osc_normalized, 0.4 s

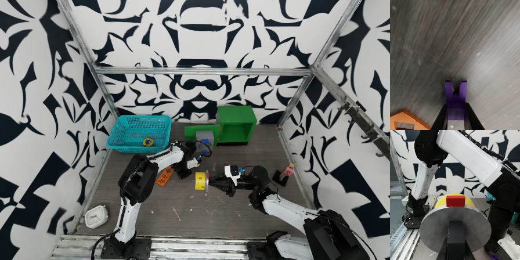R 211 -39 238, 0 100 1, 100 0 -2, 14. L 334 96 20, -2 1 -100, -84 -55 1, 21. Camera -60 27 873, 65 0 -76, 2 -100 1

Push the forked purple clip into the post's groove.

[0.000, 0.000, 0.000, 0.000, 0.000, 0.000, 1.00, -0.150, 0.022, 0.273, -0.428, -0.145, -0.116, 0.80]
